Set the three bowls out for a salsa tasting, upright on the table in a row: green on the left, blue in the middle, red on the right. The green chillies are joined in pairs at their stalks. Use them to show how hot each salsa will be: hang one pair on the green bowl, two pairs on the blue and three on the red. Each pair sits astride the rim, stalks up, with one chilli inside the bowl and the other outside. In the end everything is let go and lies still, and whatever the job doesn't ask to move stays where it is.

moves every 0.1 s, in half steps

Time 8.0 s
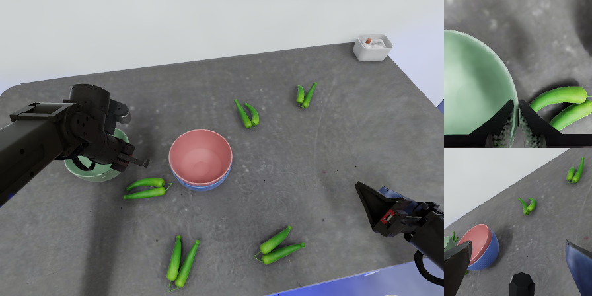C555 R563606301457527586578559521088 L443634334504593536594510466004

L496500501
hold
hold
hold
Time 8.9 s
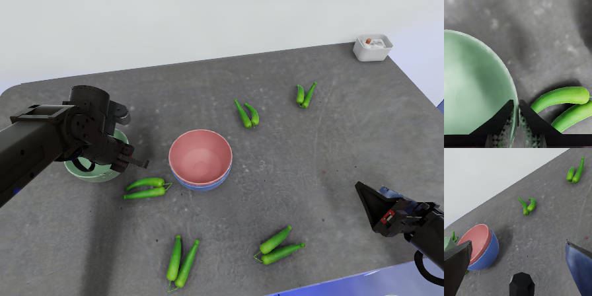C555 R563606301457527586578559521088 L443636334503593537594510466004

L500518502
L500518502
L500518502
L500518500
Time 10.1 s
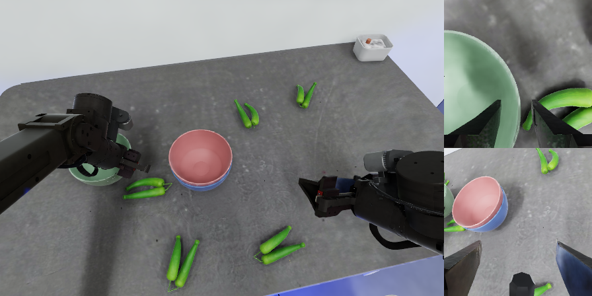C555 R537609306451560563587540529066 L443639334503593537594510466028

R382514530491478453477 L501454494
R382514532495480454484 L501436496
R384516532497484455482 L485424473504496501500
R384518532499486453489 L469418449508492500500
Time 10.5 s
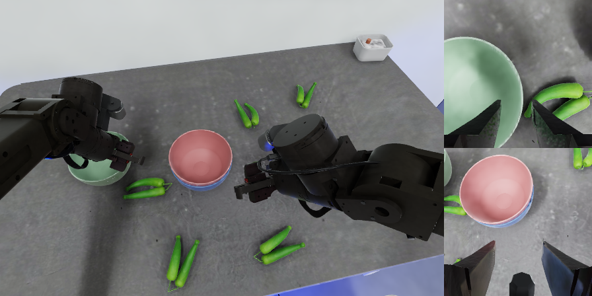C555 R512611312462575554590517540040 L441627331503592540594511467028

R386520530501488455491 L448422422512486500500
R388524531502490458500 L436432410514482501500
R392528532503492466500 L443448417510482502500
R394532532504492470500 L452456431508484502500
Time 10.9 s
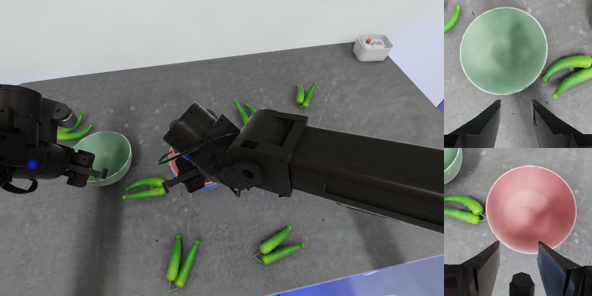C555 R488614317474581552588498547034 L430614316497588547597515479028

R411534529502494480500 L467470449502488500500
R426538524500496488500 L475476460500490500500
R453538521500500492500 L488488477
R472540517501500494500 L496496489
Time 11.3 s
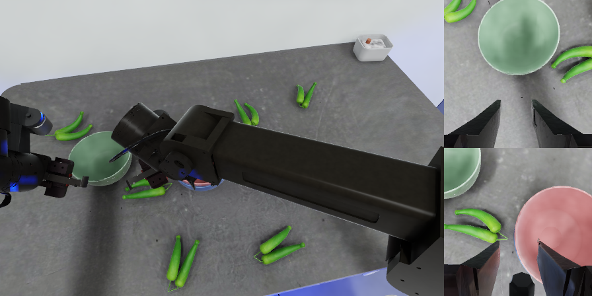C555 R474620321477583551587493550034 L425610310494588548598515484028

R492530511501502494500 L501500496
R498516508 L501498496
R501506506 L501498496
R501508506 L501498496
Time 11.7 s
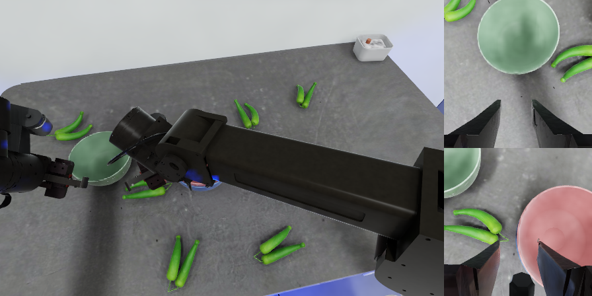C555 R473622322477583551587493550034 L425611310494588547598515484028

R501508504
R503510505
R504508503
R502504502
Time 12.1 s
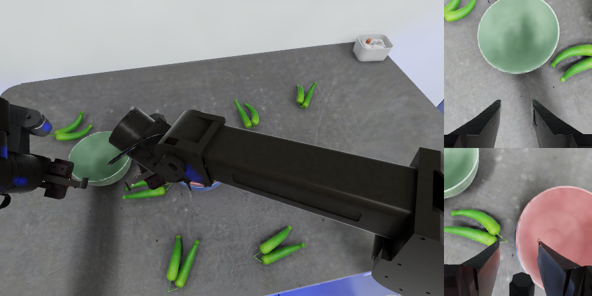C555 R473622323479583552587492549034 L425610309494588547598515484028

R502504500
hold
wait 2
R497518504
R496534509
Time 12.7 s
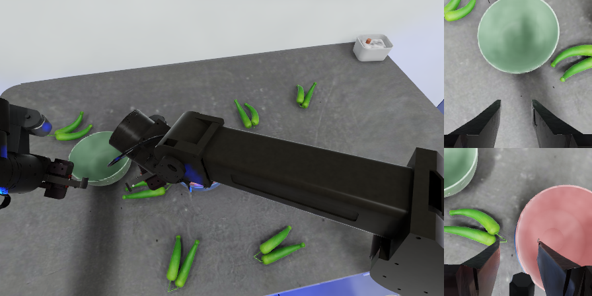C555 R473624323479583552587491549034 L425610309494588547598515485028

R493544513
R493542515
R493534513
R494528511
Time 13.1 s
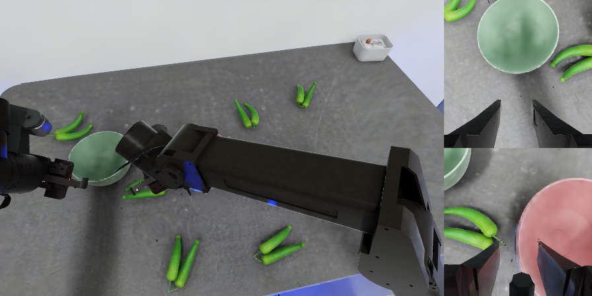C555 R472632325480583552587490548034 L426610309494588547598515485028

R494522509
R493520507
R495512503500498502495
R498506502500498502495
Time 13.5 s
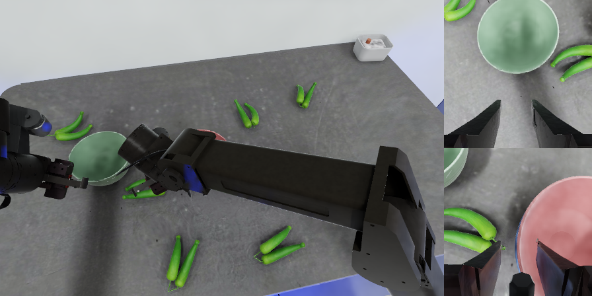C555 R472635326480583553587490549031 L426610309494588547598515485028

R498502500498498502468
R496498501498498502470
R496498499500500502484
hold
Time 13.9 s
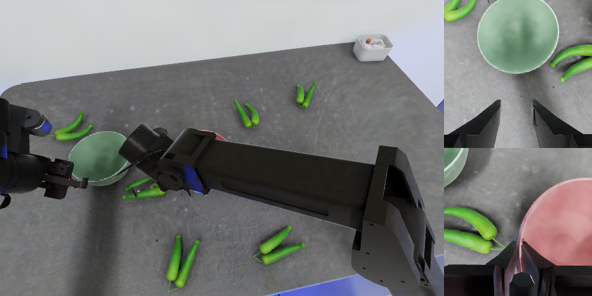C555 R472635326480583552587491549004 L426610309494588547598515485028

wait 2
R500486500
R500472500
R502448498500498500496
R505428497
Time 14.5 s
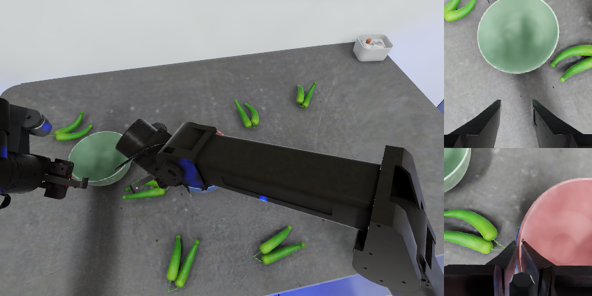C555 R472630326479583552587491549004 L426610309494588547598515485028

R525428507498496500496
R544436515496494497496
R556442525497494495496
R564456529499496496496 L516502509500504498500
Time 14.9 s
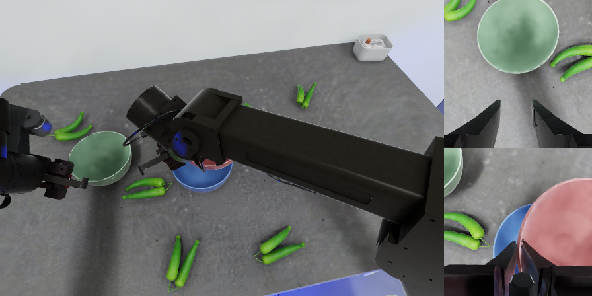C555 R479619329479584550585491551004 L426610309494588547598515484028

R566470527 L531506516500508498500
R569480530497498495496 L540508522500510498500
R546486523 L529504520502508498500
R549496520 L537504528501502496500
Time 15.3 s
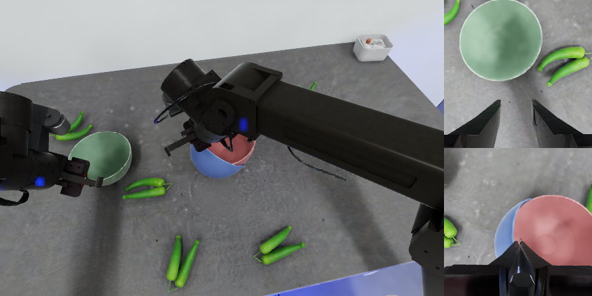C555 R491615335480585550585490551000 L432612312498588547597513479028

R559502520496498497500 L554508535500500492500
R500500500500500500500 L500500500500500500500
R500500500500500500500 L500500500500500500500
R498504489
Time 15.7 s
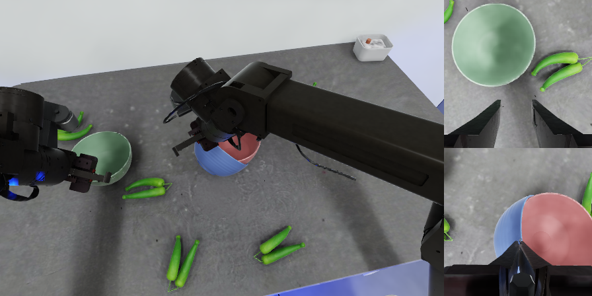C555 R494616336481585549585489552000 L435613313500589546597511479028

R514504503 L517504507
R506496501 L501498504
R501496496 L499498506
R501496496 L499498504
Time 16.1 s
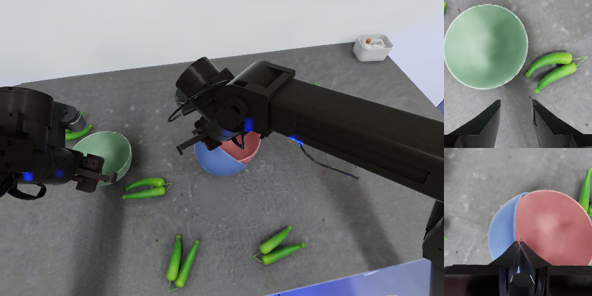C555 R495616337482585549585489551000 L437614314501589545597510478028

R528500512496504501514 L479506533502494500500
R558506528491510502510 L458518559502490500500
R596514550480520506529 L433532591508492502500
R613518559471522511522 L424536607512496500500
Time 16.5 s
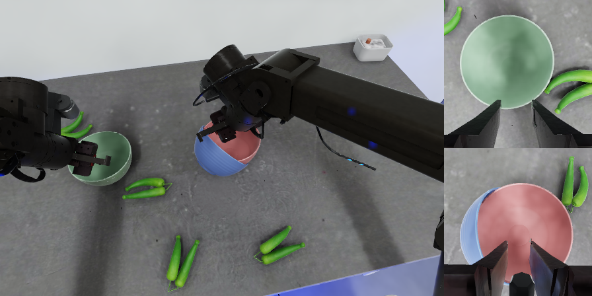C555 R508617343483588544590495544025 L428618326498588547598511484028

R606522552469520514514 L419536619516504503500
R588524542470516519500 L421536621518508503500
R550530526475510515500 L421538621519514506500
R527536516479506512500 L423540619521516506500
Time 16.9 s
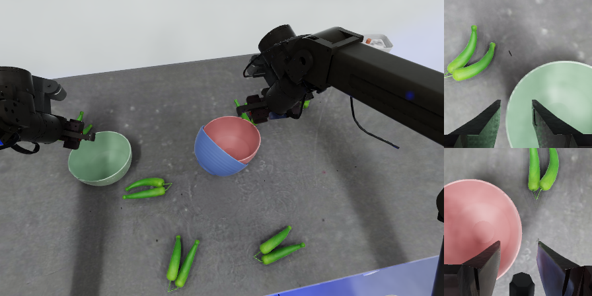C555 R523622352479593531594510533033 L412626348498583556597514482028

R507524504488500508500 L423544619523518509500
R498510498495498505500 L425546620522522511500
L438546608520524510500
L448548596520524510500
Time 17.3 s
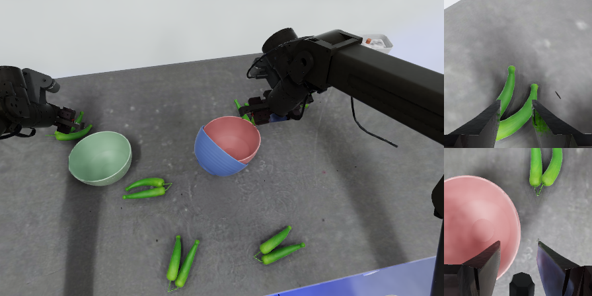C555 R524624352477593528593514533033 L397635370501574567594522474028

L472542568515520509500
L489538547511516508500
L501522527507512504500
L504510513504506501500
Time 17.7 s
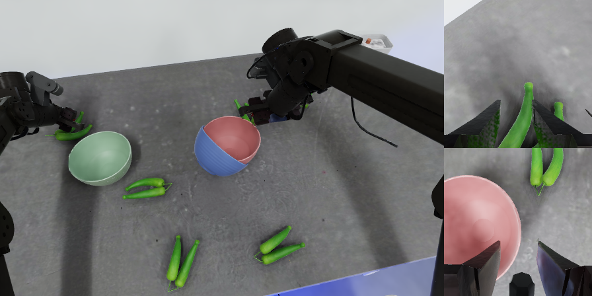C555 R523624352476593527593514533033 L394640377503570571591527469028

L505504505
L504504503
L502508502
L502508502
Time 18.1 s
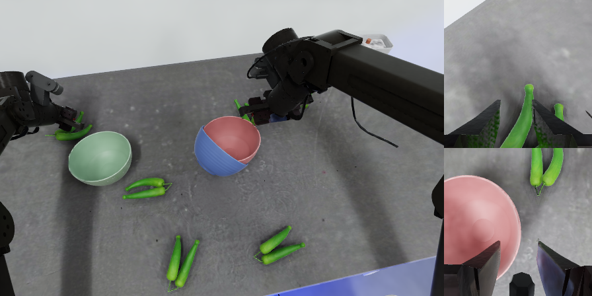C555 R524624352476593527593514533033 L394640378503570571591527469028

L502506502
L502504500
hold
hold
R497518504 L503506496507516487500
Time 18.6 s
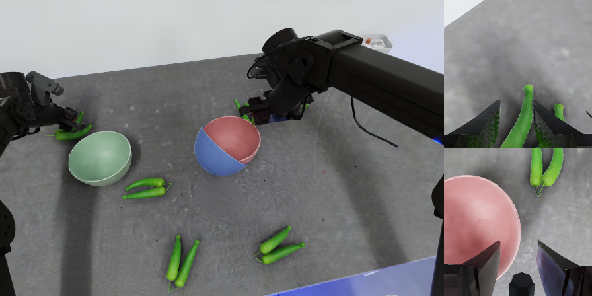C555 R523624352476593527593514533033 L395641378506569572591527467028

R496534509 L504508491514530472500
R494546511 L505520497512530468500
R494548511 L503530505509524473500
R494538509 L515532517505514485500
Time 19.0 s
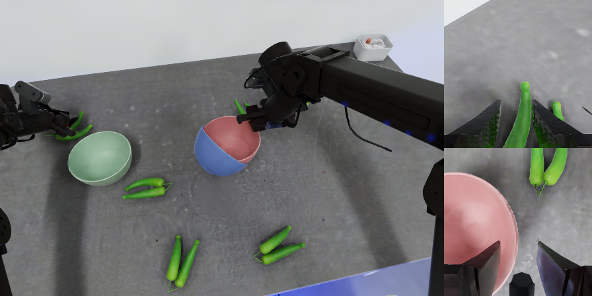C555 R523632353476593527593514533033 L394645379528561574588515455028

R495532507 L524528521502508492500
R495524505 L515520517
R495522503 L509518514
R498512502500500500495 L503512507498500500495
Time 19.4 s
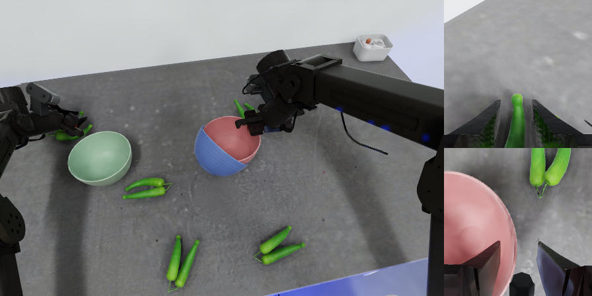C555 R522636354476593527593514533032 L397648382531559574587514452027

R498506502500500500495 L500508498496498499495
R498502500498500500468 L501502496498498500474
R498502500498500500471 L498502498498498500477
R500502500498500500485 L498496500500498500489
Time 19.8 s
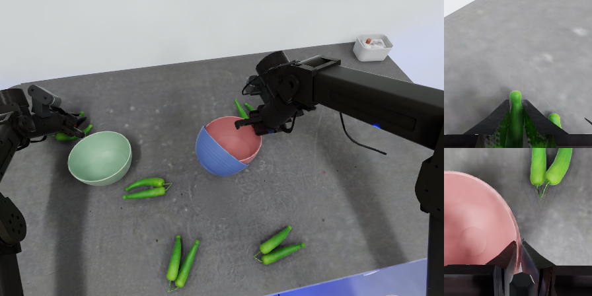C555 R522637354476593527593515533004 L397650382531560574587513452012

L498496500500498500489
L498486500500498500489
L498474500
R504492503 L487468493496482501490
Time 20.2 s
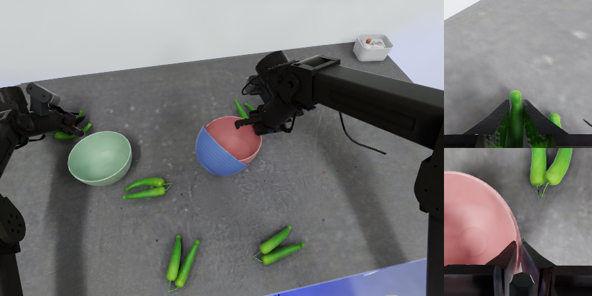C555 R522637354476593527593514533004 L397648381530560574588513454012

R505484505 L474468487491462502490
R509474508 L453476480493444503490
R509468508 L440484476497434504490
R507466505 L430492472502430502490
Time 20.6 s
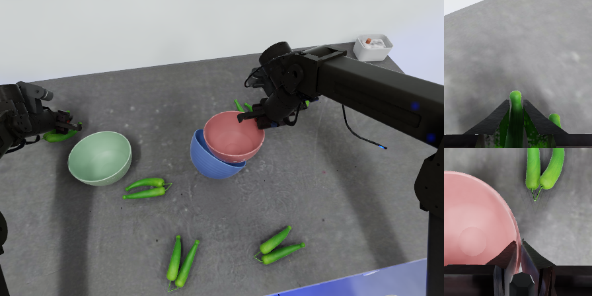C555 R524632356477594527594514533004 L389644376503565576598513485011

R505466503 L428494472505430503490
R502466500 L441496478510438502490
R502464500 L454500483512444500490
R502464500 L475508491510464500490
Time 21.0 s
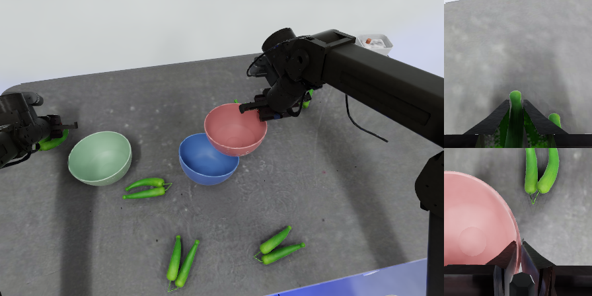C555 R524626356477593527593514533004 L380646371474563574597515521011

R502464500 L486514497508480502490
R502466500 L492514500506490501490
R502468500 L494518501504496501490
R502480500 L498516502
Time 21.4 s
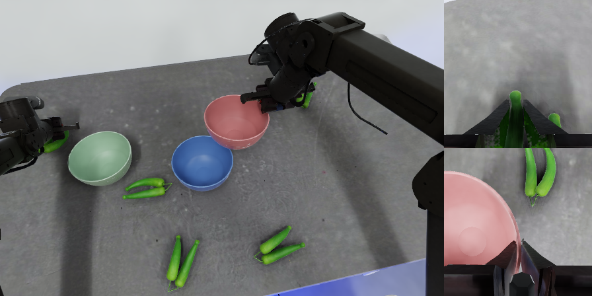C555 R524619357477593527593514533004 L379648371470560574595514527011

R502492498 L498512500
L498504500500498500518
L498502500500498500518
L498504500500498500515
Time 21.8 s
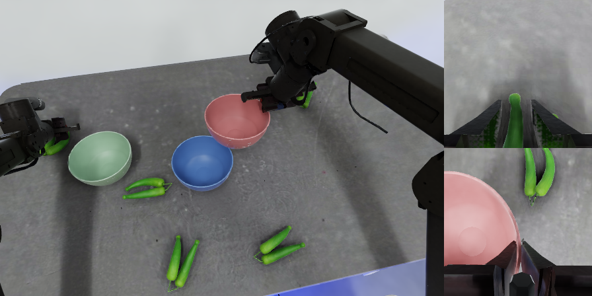C555 R525619356477594527594514533004 L379648371470560574595514528027

L498504500
L502496492
L505486487
L508474481
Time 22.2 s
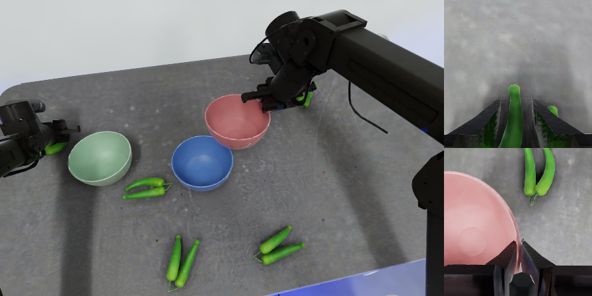C555 R525619356477594526594514533004 L379648369470561573595514528029

L508462481
L504474489
L501488496
L500496498
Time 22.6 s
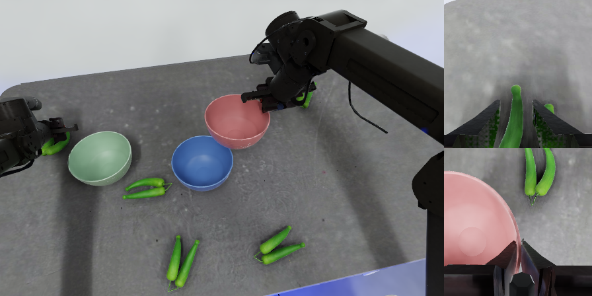C555 R525619356477594526593514533004 L380645368470561574595514528029

L500496498
L500496498
L500494500
L500494502
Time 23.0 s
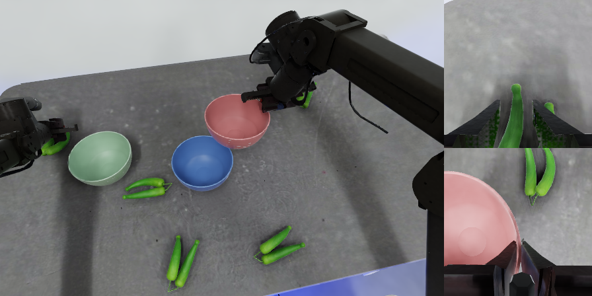C555 R525619356477594527593514533004 L380645367469561573595514528029

L500496500
hold
hold
hold
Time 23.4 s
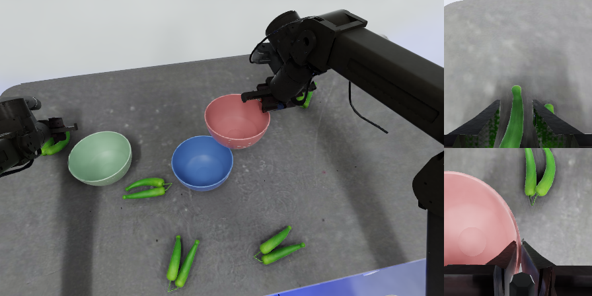C555 R525619356477594527593514533004 L380644368469560574595514528029

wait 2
R520506504502504500496 L520480492495500495500
R539510508502508498496 L542460484490500488500
R578524517504514499496 L583450470487502483500
R602538520505520497496 L612458459484506478500
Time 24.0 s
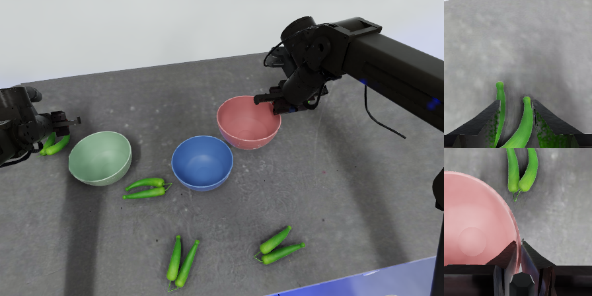C555 R535623357478593528595514527004 L390636364474566571596509527029

R608542523505522497496 L628472450482508478500
R597540523507520497496 L629482446480510480500
R580532520506516499496 L627482446481512482500
R568528517504514499496 L627482446481512484500
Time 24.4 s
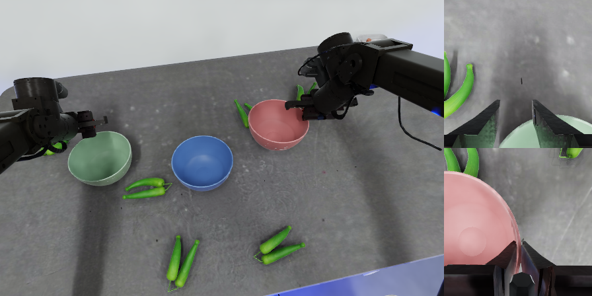C555 R553630360484593532598512514004 L415630355487575565598501519029

R554526515504512499496 L629482446480514486505
R547526511505510497496 L629484444478514486505
R533526509503506496496 L628486442478514487500
R523524509 L626488441478514489500
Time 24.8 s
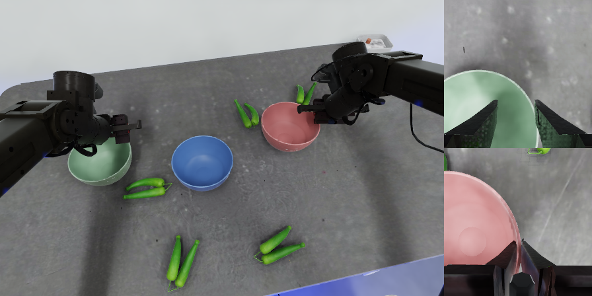C555 R561635362486593535599511509004 L440626346499583556599495510033

R511528504 L627488444477516491500
R505532503 L627488446477516491500
R502530500 L609496452477512493500
R502524502 L594504457476510495500
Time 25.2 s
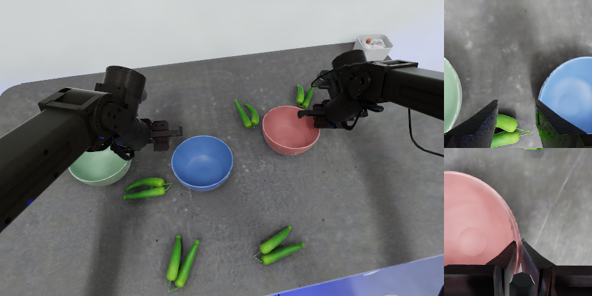C555 R562640362486593535599511509004 L463624337508589545600490500033

R502516502 L563520472480504498500
R502510502 L538532481482500498500
R502506500500502500524 L514522493488498500500
R502506500500502500524 L503510496494498499500
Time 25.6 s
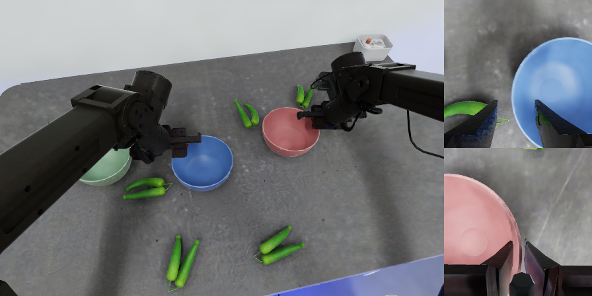C555 R562640363486592536599511509018 L471628334510592537599490500033

R502506498498502498517
R502504498
R503490496
R503476496
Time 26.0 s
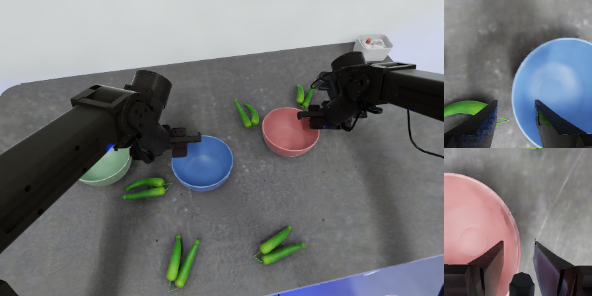C555 R562640362487593535599511509027 L471628334510592537599489501033

R501452494500498498500
R502432492500496498500
R488438469495472485500
R477460442487448471500
